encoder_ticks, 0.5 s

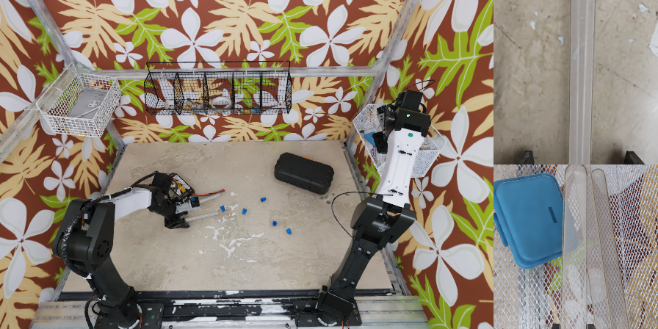R joints -26 117 140 -76 9 -32, 428 -542 303, 45 -41 -80, -5 -90 43, 14. L joints -10 103 59 -35 22 64, 323 180 15, 10 -40 -91, -97 -24 0, 54. Camera -124 -64 874, 65 0 -76, -2 -100 -1
1752,3379,3643,1179,2156,1681,14,1937,3217,2717,1652,2299,2774,54

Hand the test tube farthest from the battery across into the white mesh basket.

1749,3391,3648,1177,2173,1677,27,1939,3220,2720,1646,2305,2777,0
